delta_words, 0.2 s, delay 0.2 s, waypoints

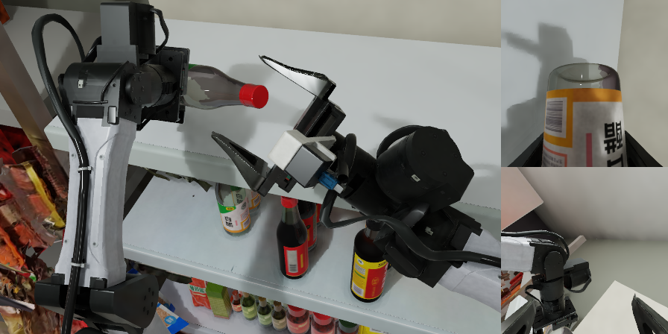R -36 296 388, -78 -54 32, 63 -68 37, 92. L -161 421 619, 14 56 82, 19 -82 53, 65. Camera 867, -8 71 70, 99 11 0

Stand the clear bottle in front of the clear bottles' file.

R right 24 down 45 away 44 tipnear 1 ccw 4 tipright 17 L right 66 up 11 near 24 tipnear 2 cw 23 tipright 15 close 40
